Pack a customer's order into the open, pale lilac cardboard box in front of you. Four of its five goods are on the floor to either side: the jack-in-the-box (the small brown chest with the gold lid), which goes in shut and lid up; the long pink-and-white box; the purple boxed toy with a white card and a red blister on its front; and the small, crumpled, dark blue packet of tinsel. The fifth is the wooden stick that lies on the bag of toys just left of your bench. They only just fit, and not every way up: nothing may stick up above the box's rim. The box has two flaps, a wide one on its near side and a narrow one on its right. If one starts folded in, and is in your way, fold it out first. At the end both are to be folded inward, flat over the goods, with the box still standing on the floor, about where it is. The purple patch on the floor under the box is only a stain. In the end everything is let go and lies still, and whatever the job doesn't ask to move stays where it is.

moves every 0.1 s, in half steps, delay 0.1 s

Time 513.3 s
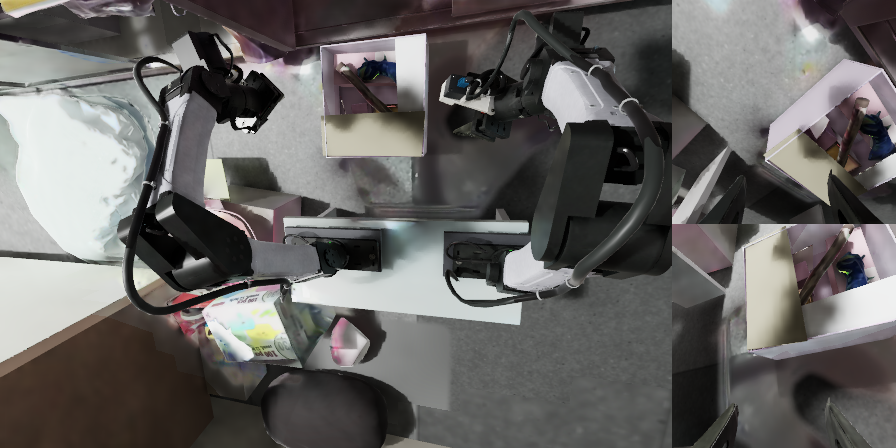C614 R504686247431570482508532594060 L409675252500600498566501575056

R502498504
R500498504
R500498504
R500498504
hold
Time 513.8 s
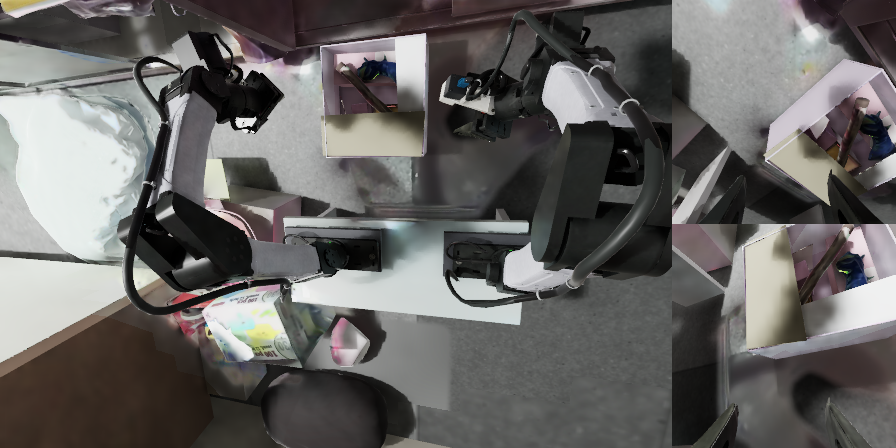C614 R504686247431571482508531595060 L409675252500600498566501575056

hold
hold
hold
hold
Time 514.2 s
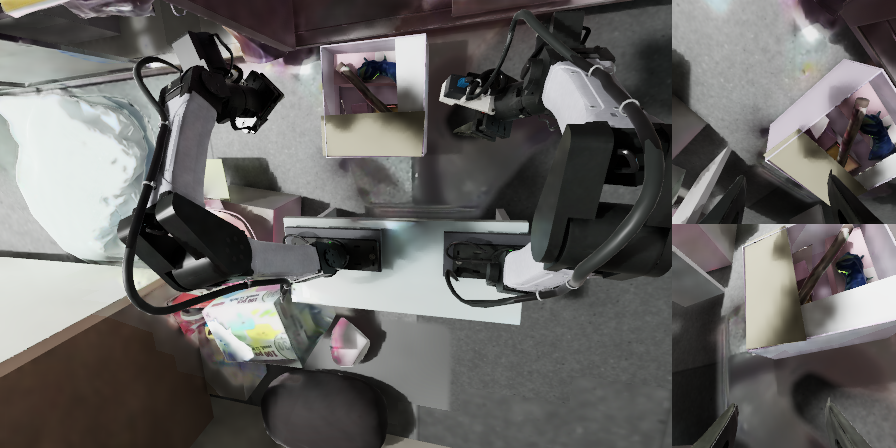C614 R504686247431571482508531595060 L409675252500600498566501575056

hold
hold
hold
hold
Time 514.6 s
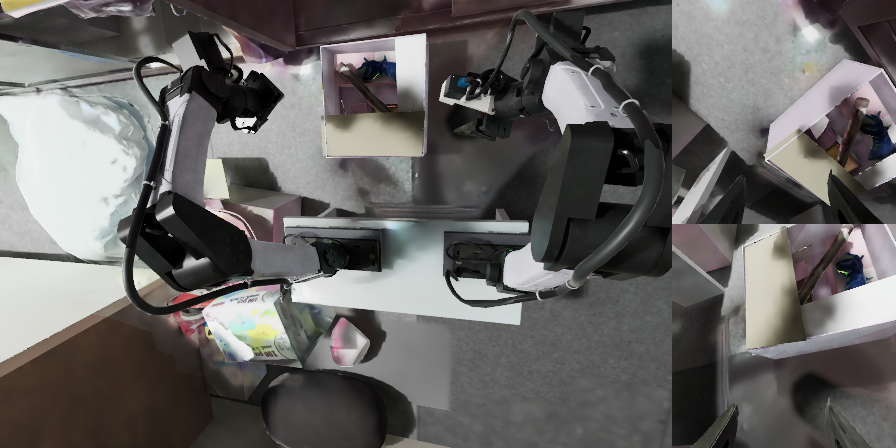C614 R504686247431571482508531595060 L409675252500600498566501575056

hold
hold
hold
hold
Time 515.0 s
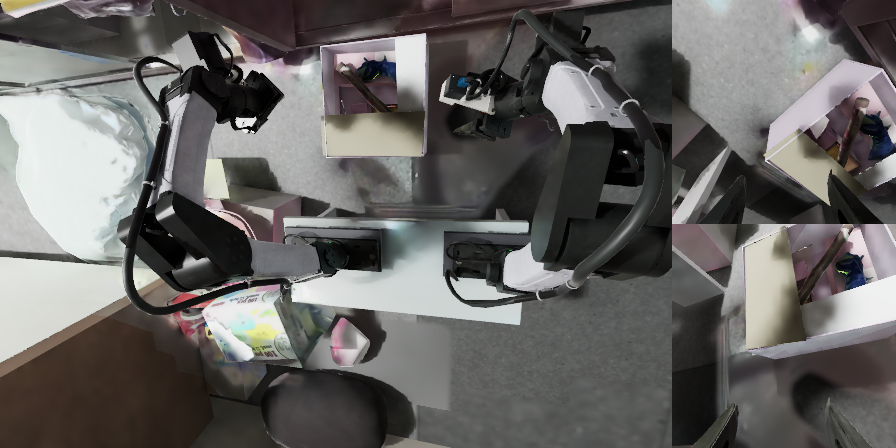C614 R504686247431571482508531595060 L409675252500600498566501575056

done
